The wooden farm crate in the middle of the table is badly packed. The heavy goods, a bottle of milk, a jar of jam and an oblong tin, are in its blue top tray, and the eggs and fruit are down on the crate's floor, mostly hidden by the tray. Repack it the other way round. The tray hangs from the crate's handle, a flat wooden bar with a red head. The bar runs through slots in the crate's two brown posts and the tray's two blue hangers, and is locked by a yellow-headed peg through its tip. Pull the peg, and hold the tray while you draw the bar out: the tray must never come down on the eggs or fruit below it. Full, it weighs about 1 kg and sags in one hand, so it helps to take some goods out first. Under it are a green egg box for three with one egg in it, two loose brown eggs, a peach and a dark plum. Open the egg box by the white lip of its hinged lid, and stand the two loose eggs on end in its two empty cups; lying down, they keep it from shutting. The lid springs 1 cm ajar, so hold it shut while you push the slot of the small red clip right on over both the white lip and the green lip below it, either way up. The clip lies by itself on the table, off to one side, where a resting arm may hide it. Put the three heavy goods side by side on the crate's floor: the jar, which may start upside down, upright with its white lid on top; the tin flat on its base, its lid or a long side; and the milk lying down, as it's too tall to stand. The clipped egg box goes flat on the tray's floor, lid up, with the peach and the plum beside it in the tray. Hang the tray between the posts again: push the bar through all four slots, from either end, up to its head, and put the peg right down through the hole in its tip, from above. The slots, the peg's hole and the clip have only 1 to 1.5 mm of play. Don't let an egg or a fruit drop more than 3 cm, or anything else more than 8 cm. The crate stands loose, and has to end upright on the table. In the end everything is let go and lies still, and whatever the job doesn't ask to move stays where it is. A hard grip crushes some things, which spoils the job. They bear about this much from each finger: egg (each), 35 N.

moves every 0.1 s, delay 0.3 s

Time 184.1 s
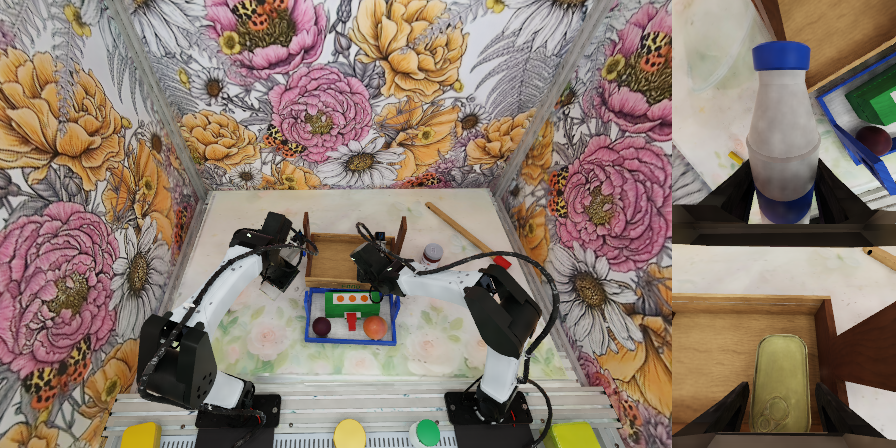C552 R531705372503573568600499496075 L465689352505596528581512442054

R537484469502499493500 L545507527500523508490
R544491477502498494500 L544511524500522508490
R547492484503496496500 L544512522500522508490
R553497495504494497500 L542514521501522509490
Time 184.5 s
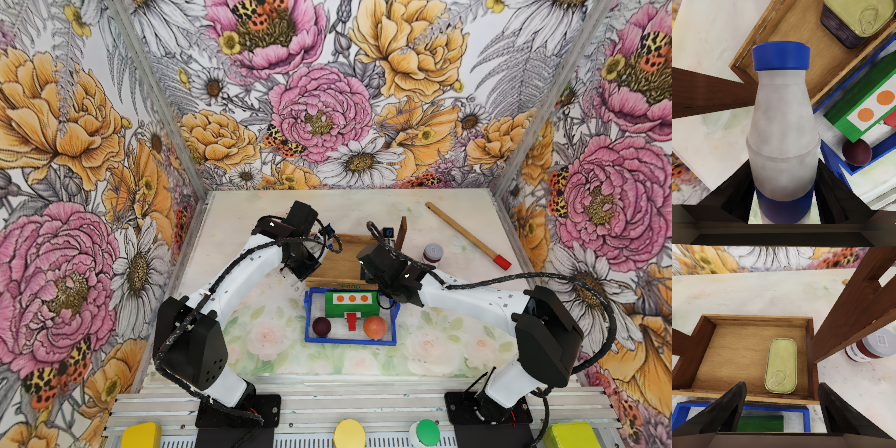C552 R532689365499566576600502499078 L479684359511594532566517427054

R555500506505493499500 L540516522501523509490
R551508514506490501500 L531517524501522510490
R546513519507486502500 L523517526501521510490
R538516521507484502500 L510518531500521510490
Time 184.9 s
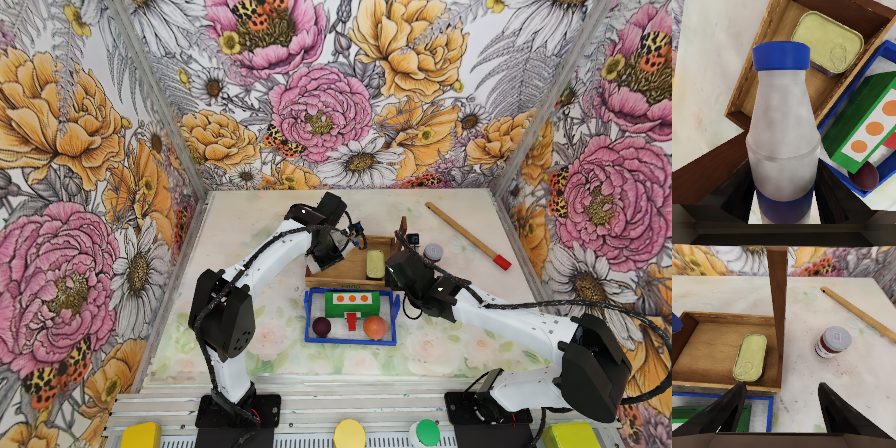C552 R551686360502561579600497499078 L497686368514594530545521413054

R530514523509482503500 L502519534500522510490
R516508522510482504500 L494522534498522511490
R510505520510482504500 L487525534497521511490
R500503515508484503500 L484526527496519510490
